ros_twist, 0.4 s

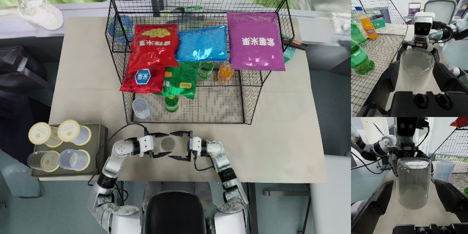R 232 15 77, 9 100 2, 100 -9 -1, 81. L 233 30 104, 13 -94 -32, -99 -15 1, 59. Camera 136 -3 843, 26 0 -96, -3 -100 -1

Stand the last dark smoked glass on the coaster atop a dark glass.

right_twist: {linear: {x: -0.002, y: -0.074, z: 0.007}, angular: {x: -0.06, y: 0.00, z: -0.08}}
right_gripper: {position: 0.082}
left_twist: {linear: {x: -0.009, y: 0.109, z: 0.053}, angular: {x: -0.01, y: 0.00, z: 0.20}}
left_gripper: {position: 0.048}
